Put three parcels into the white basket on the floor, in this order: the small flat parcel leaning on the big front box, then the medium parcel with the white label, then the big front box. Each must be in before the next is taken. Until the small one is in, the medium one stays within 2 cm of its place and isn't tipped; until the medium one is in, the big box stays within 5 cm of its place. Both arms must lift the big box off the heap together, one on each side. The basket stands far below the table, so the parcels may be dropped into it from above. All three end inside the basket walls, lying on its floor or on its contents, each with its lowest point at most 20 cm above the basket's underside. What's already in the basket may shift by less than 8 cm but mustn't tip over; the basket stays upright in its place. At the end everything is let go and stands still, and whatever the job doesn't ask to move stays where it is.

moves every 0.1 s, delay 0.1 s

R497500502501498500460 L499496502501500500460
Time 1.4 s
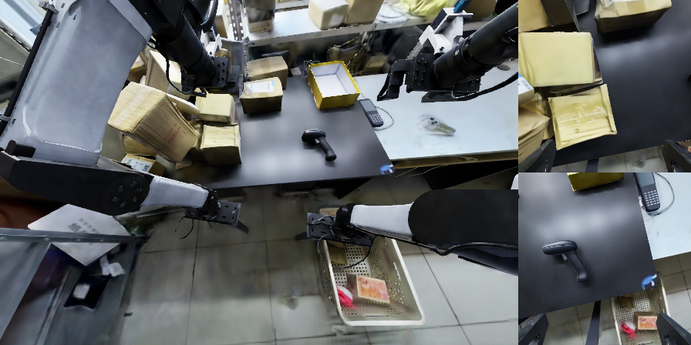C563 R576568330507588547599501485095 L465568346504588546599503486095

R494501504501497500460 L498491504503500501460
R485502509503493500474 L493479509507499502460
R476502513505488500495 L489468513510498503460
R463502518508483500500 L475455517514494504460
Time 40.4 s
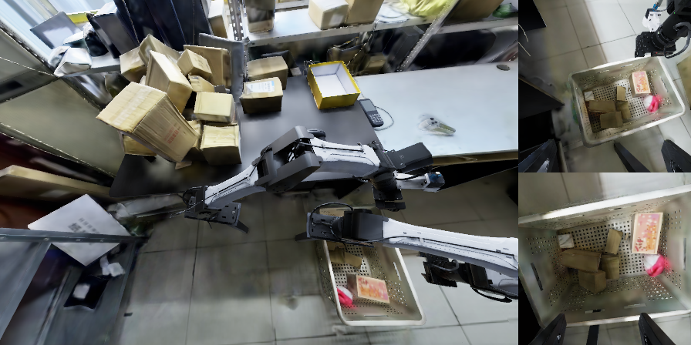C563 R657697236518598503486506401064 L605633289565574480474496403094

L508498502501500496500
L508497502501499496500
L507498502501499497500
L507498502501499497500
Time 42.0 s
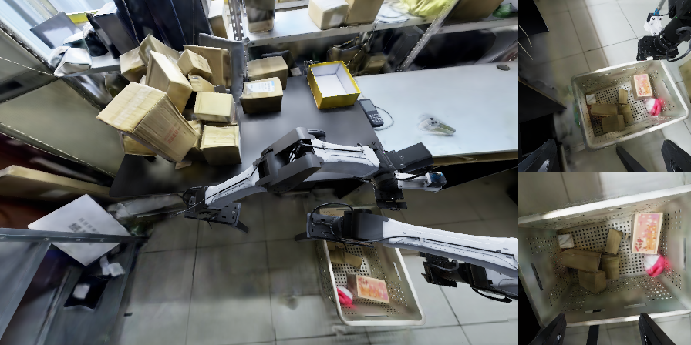C563 R657697236518598503486506401055 L606632290567572481475498403085

R500495501500499501460 L484489507499501503460
R499491502501499502475 L475481510498501505460
R497479507502498503486 L460467515496502507460
R496466510503498504500 L452447522494502506474
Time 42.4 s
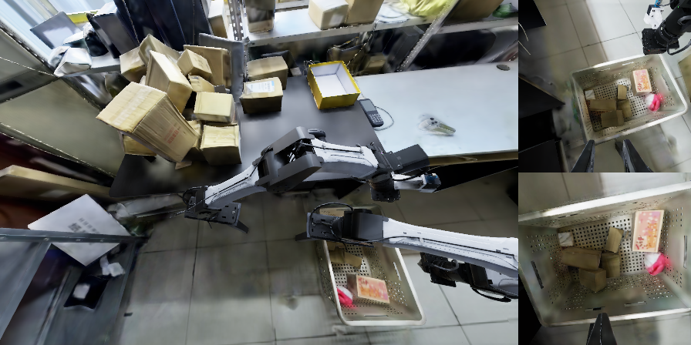C563 R656697236516599504486506401000 L603635290563575480474496404018

R495445517505496505500 L444430528493502504491
R494430525507494506500 L440426529492502503500
R487421537509492507500 L434431525492502504500
R477420546510490510500 L431440521491502505500
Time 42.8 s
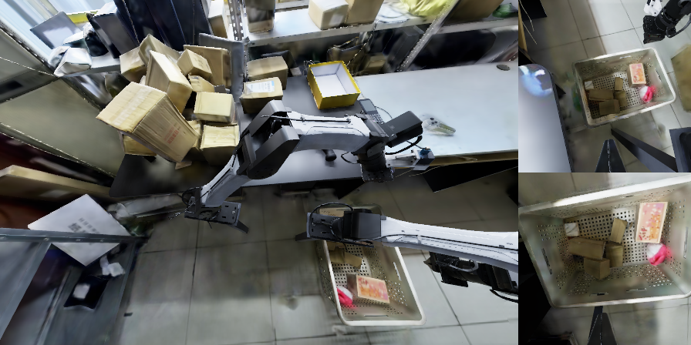C563 R654683240511599508488509401000 L589618301561576478476491403000

R466423554511488512500 L428445519490501505500
R460426558511488513500 L427446519490501504500
R454429561511487513500 L426446519491500502500
R451431562510486513500 L426445517491499500500
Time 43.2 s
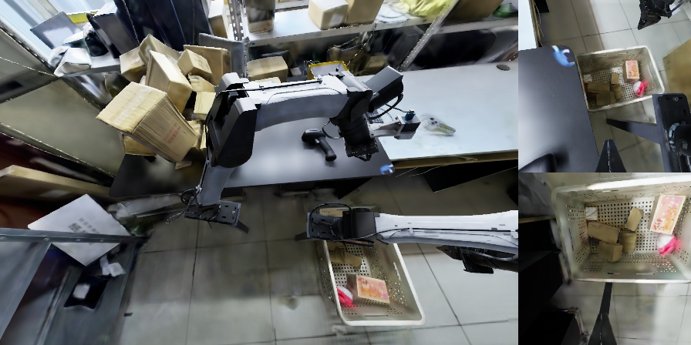C563 R648660254502599516498516401000 L571601312560576476479486403000

R448434564510484512500 L425447514491498499500
R446437565509483511500 L425447513491497497500
R441441565509482511500 L425450512492496496500
R438444564508481510500 L425452511492495495500
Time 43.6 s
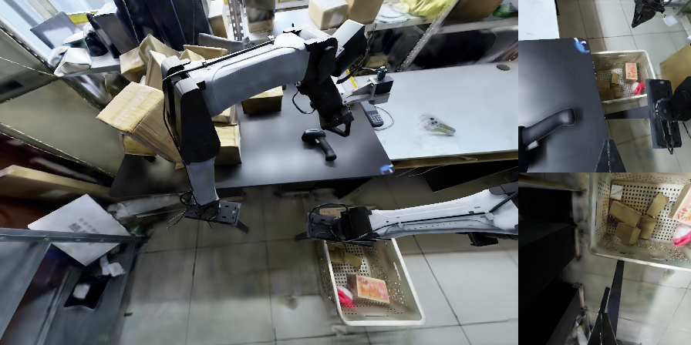C563 R636640274491597522514523404000 L551585323564573478486483403000

R434448562508480509500 L425455508493493494500
R433451561507479509500 L426457507493492493500
R431456558507478508500 L426459505495491493500
R430460556507477507500 L428460504496490492500
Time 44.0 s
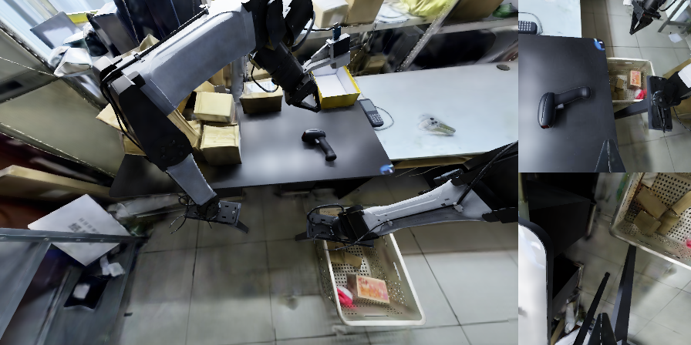C563 R618625294480595524537530412000 L530571333572568486497483402000

R428464552508476506500 L428464502496488491500
R427466550508476505500 L430465501497486490500
R427470547509475505500 L432468499498484490500
R427472546510475505500 L434471498499484490500
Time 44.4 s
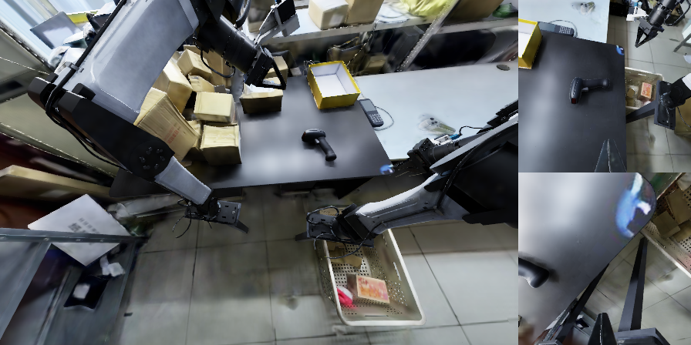C563 R594613314470593522564537433000 L503558342578562506518485403000

R427474543512475505500 L436475496500482491500
R428474542513475505500 L438477495501481491500
R428472542516475506500 L441479493502481491500
R429471543517475506500 L443480492503480491500
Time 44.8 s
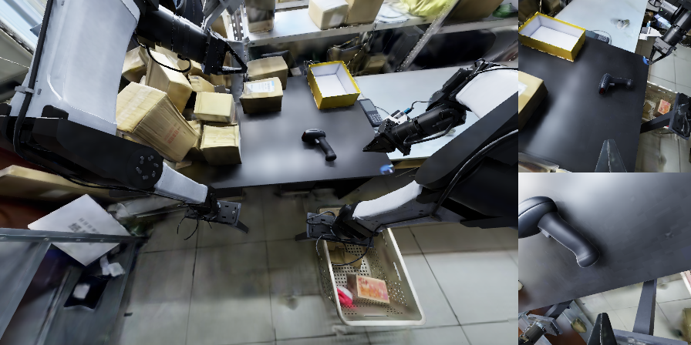C563 R573609325460590519578544456000 L483552347578557527540489409000

R429468544520475507500 L445483490503479491500
R427467544522475509500 L446484490504479491500
R425467542522476511500 L447486487505478492500
R423468541521476513500 L449487486505478493500
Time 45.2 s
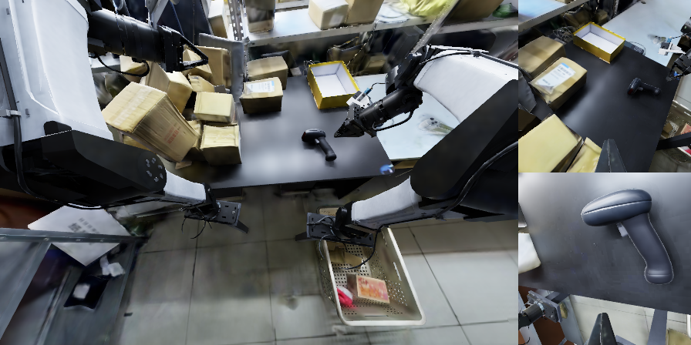C563 R550602336449584519584553489000 L460547350568552553565492424000

R421468539521476515500 L451489483506478494500
R419467538521476516500 L452490482506478495500
R417465535521476518500 L452493479506477495500
R416463533522476519500 L453494478506477495500
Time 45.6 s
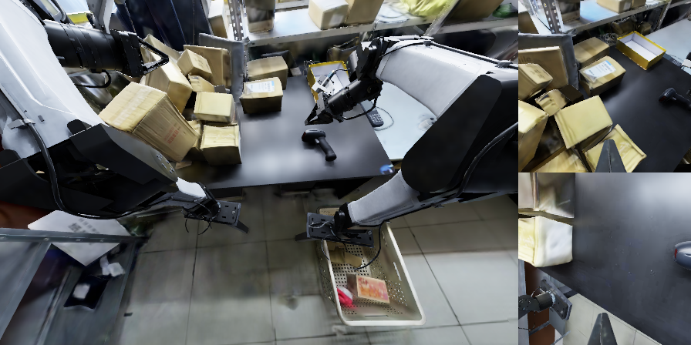C563 R522595345434573515574562525000 L435544347545547576587497451000

R414463530522476521500 L454497474506477496500
R413462527522476521500 L456498473507477497500
R412461525523476522500 L458501469506477497500
R412460523523476523500 L460502467506477498500
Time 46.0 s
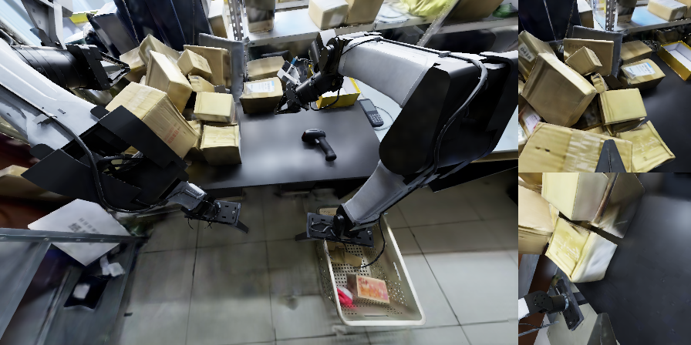C563 R496589352420559507553566553000 L413545339518544588598499481000

R412461519524477524500 L461504464506477499500
R412462517525477524500 L463507462506477499500
R413464514526477524500 L466511458506477500500
R413464513528477525500 L468513457506478501500
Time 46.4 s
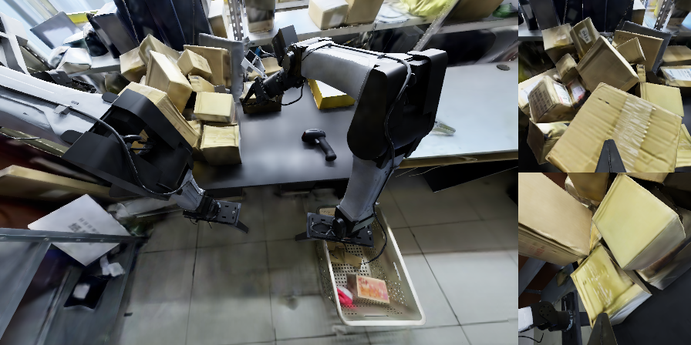C563 R473585356411545498530563572000 L397548327493543590600499508000

R415467510530479526500 L473521455505479501500
R416469508531480526500 L477527455505480502500
R422471505531482527500 L489537465504487502500
R427472504532484527500 L499542476503493503500
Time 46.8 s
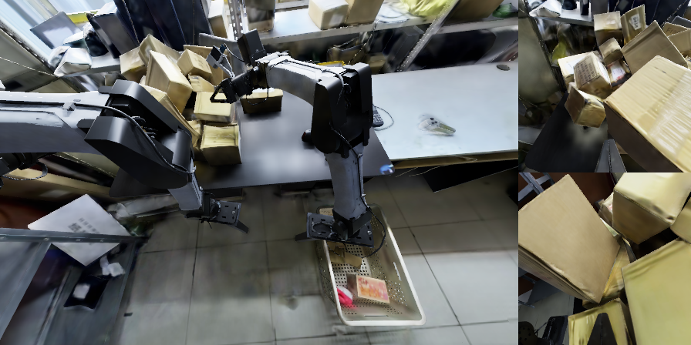C563 R446583359405528487501546589000 L385558310469544585594498535000

R440475501530487525500 L511540496503502504500
R449476500528490524500 L518535508503508505500
R461476499524493521500 L522525516503511506500
R470477498521495519500 L522517518503511506500
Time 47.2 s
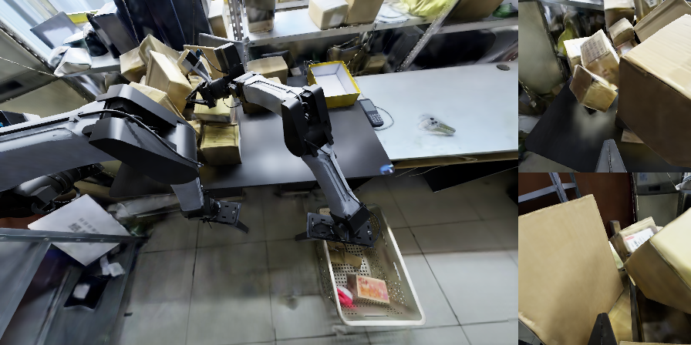C563 R427583360403512480483522596000 L385574306468545583593499536000

R480478498517497515500 L520509517504509504500
R486480498513498512500 L518503513504506503500
R492482498510498509500 L514499509505504501500
R495484498507499507500 L513497507505502500500
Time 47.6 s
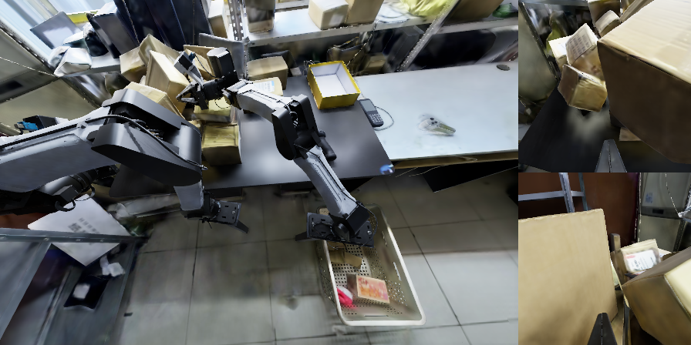C563 R420582360402504478479507597000 L388579309473545585596504528000

R497487497505499505500 L513496507505502499500
R497488497504499504500 L513496507505501498500
R497490497504499503500 L513496506506501498500
R497490497504499503500 L513496506506501498500
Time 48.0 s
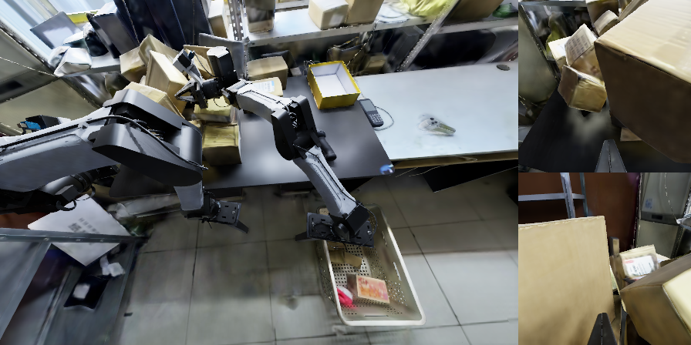C563 R420581361402502478478505598000 L388579310473545585596505528000

R497490497504499503500 L513496506506501497500
R497492497503499503500 L512496506506501498500
R497492497503499503500 L512496506506501498500
R498493497503499503500 L512496506506501497500
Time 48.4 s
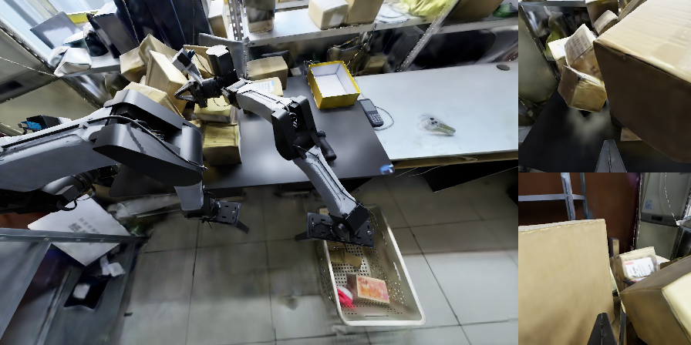C563 R420580360402502478478504598000 L388579310473545585596506527000

R498494497503499503500 L513496506506501497500
R498494497503499502500 L513496506506501497500
R498495498502499502500 L513496506506501497500
R498495497502499502500 L513496506506501497500
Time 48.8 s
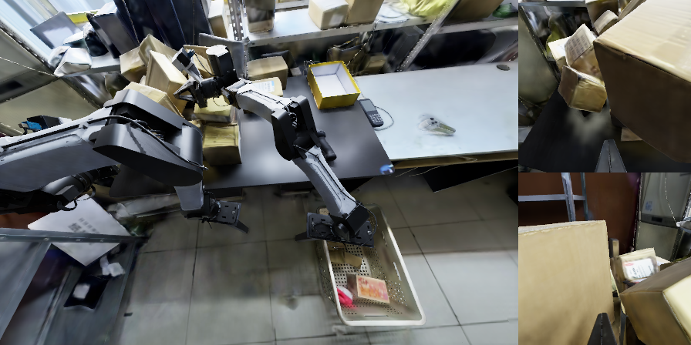C563 R420580360402502478478503598000 L388579310473545585596506527000

R498495497 L513495506506501497500
R498495498502499502500 L511495505505501497500
R498495497502499502500 L510495504505500497500
R498495497502499502500 L510496504504500497500
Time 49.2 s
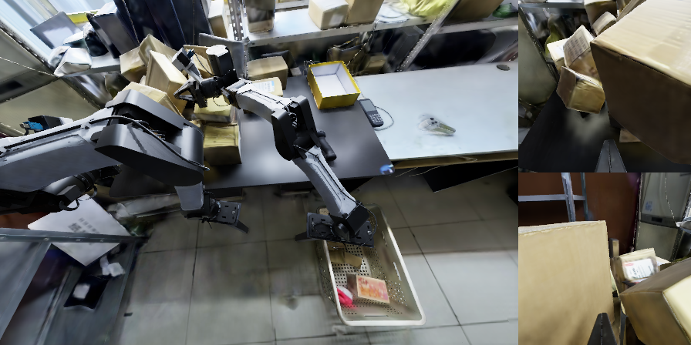C563 R420580360402502478478503598000 L388579310474544586596505527000

R498495497 L509496504504500497500
R498495497 L510496504504500497500
R498495497 L509496504504500497500
R498495497502499502500 L509496504504500497500
R498495498 L509496504504500497500
R498495498 L509496504504500497500
R499496499 L509496504504500497500
R500497499 L508497504504500497500
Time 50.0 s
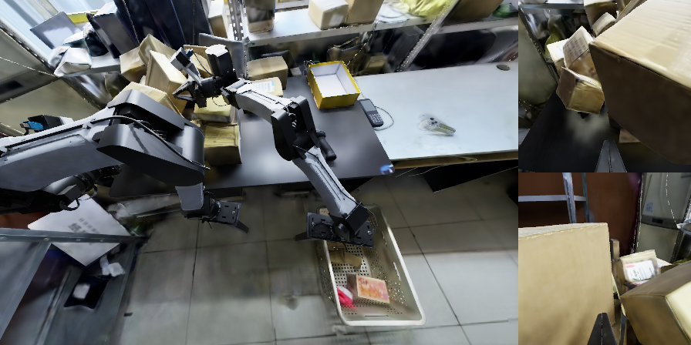C563 R419579360403501478478502597000 L389578310474543586596505527000

R500498499 L506498503503500497500
L503499502
L502500501
hold
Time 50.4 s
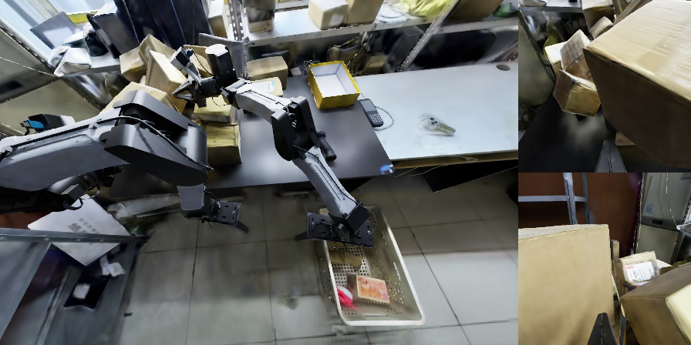C563 R419579360403501477477501597000 L390578311474541587596504527000

hold
hold
hold
hold
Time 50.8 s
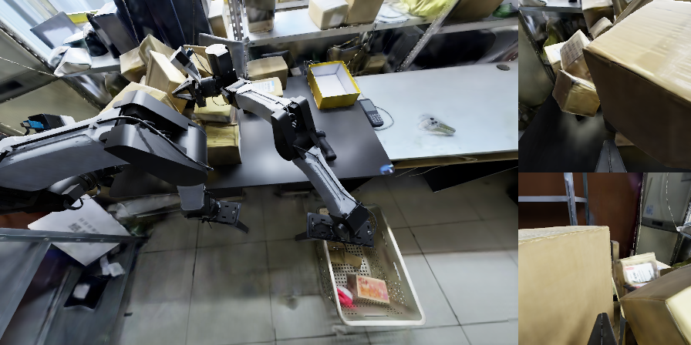C563 R419578360403500477477500597000 L390578311474541587596503527000

hold
hold
hold
hold
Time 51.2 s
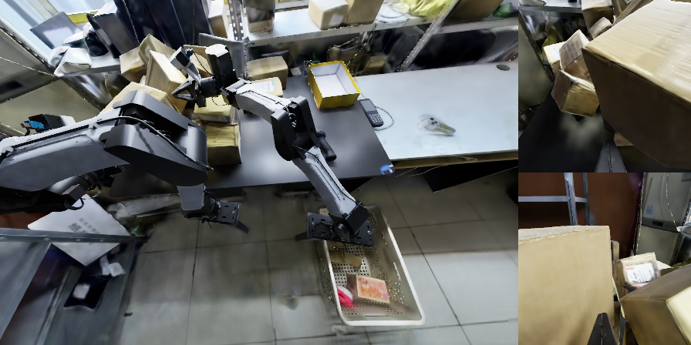C563 R419579360403500477477501597000 L391578311475541588596502527000

hold
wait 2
R498499495 L503500505
R496498489 L506501510
R492496483 L509500516
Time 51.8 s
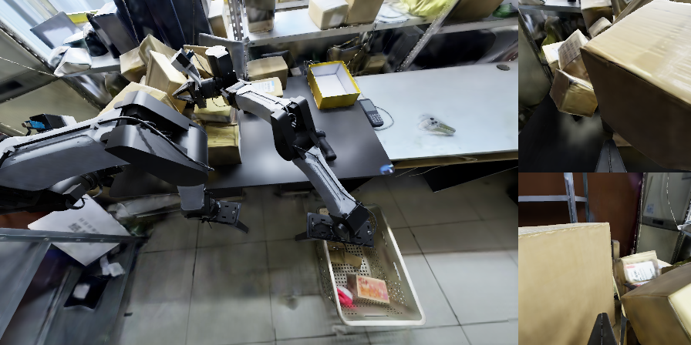C563 R419581359403501477477502597000 L392578312476541588596501526000

R491484479502501502500 L507499519
R492470480505502504500 L502499515499498502500
R495463484507502506500 L496500510498496502500
R494463477507498506500 L494500505500497500500
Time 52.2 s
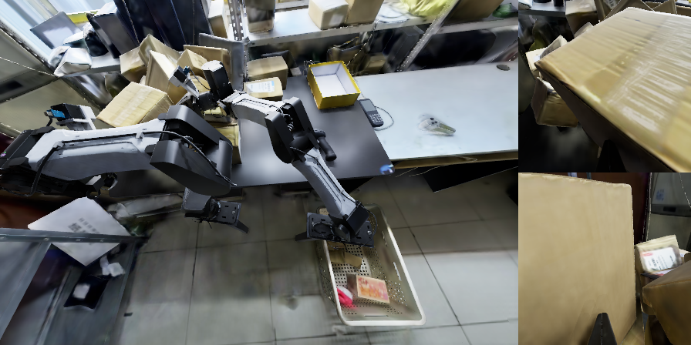C563 R415587352403504474475507596000 L398578319479539590597500523000

R491468466505493505500 L499499505502500498500
R488471452504487505500 L504496506503502497500
R485471440504482505500 L509494508505505497500
R485464433506480507500 L511490509507506498500
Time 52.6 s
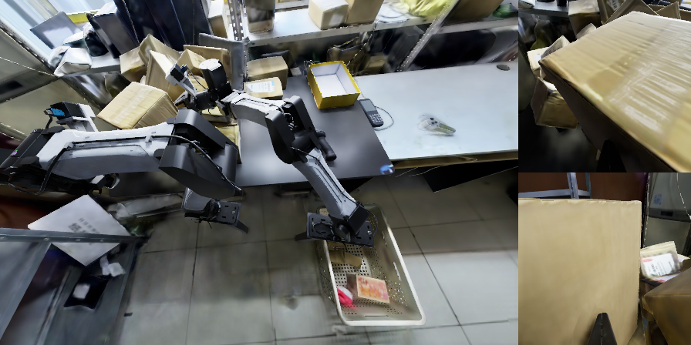C563 R415585351403503476476506597000 L398578320478539590597498525000

R485458426507477508500 L513486510509507499500
R487449427508477509500 L513480511510507500500
R488440427510477510500 L513474511511508501500
R491430427510477510500 L516465511511508502500
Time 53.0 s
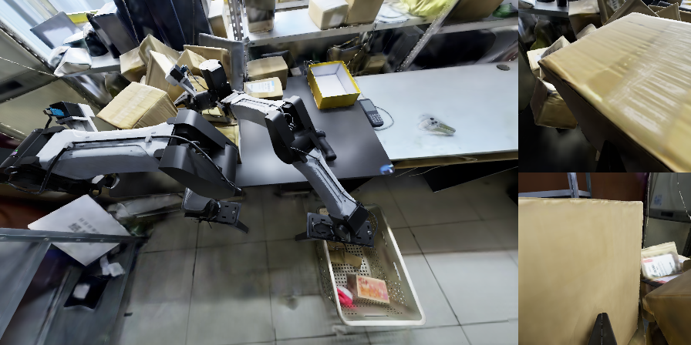C563 R415585351403503476476505597000 L398577320478538590597497525000

R495420427510477509500 L518456511512508502500
R505406429511479509500 L524446512512510501500
R517393432512482510500 L530443514512512499500
R535381437514489511500 L540439519512518497500
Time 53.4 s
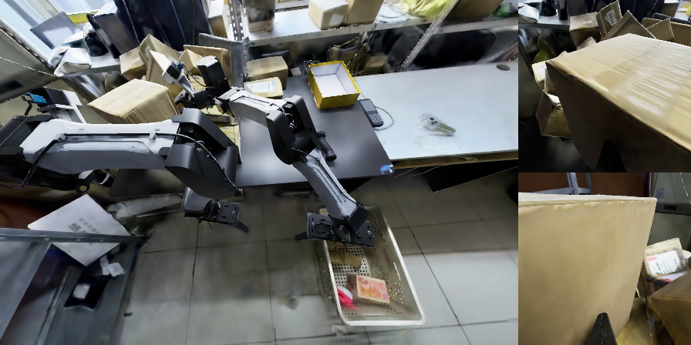C563 R415583350403506475476511596000 L398567321477535591597501524000

R549375443516495511500 L549440524512524495500
R560377452517502510500 L560443531512532493500
R563378459518507511500 L567446535511536493500
R563389466518510510500 L574453539509539493500
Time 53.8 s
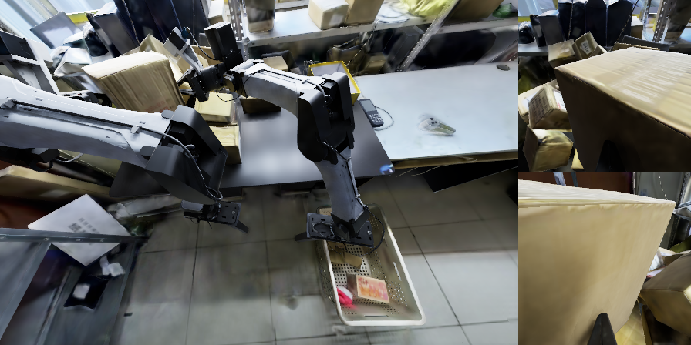C563 R435563352401513493494512599000 L409548330500528596600504498000

R560399469517511509500 L576457540508540493500
R558411469517509508500 L579464537507540493500
R556422465516507507500 L579469534506538493500
R556434457515504505500 L581478526505535495500
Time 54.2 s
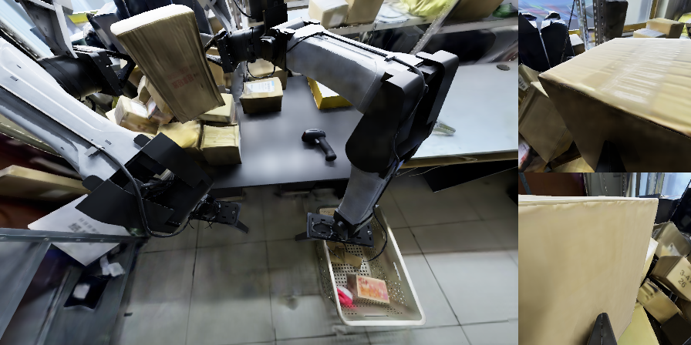C563 R458550360404517522524508597000 L428540342535524591593503463000

R556443451515502505500 L582483519505533497500
R555450445514499504500 L583489510505530497500
R553454442514497504500 L583490504506528498500
R550457441514495504500 L583491500508526498500
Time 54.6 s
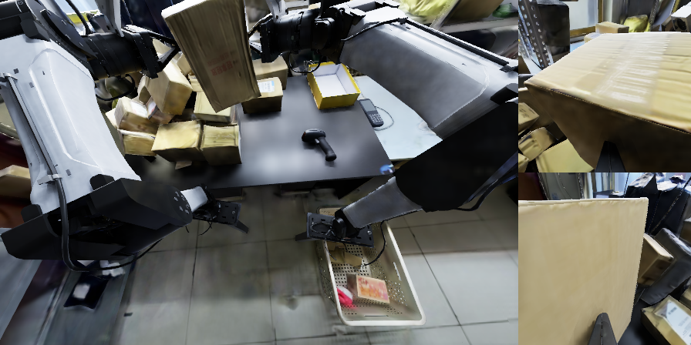C563 R487546361415522548550506586000 L453540350564523574576498435000

R548462440514494503500 L582491499509525498500
R546467440513493503500 L582492499510523498500
R543470440512493502500 L581492500510522497500
R541475439510492502500 L581492500511520496500
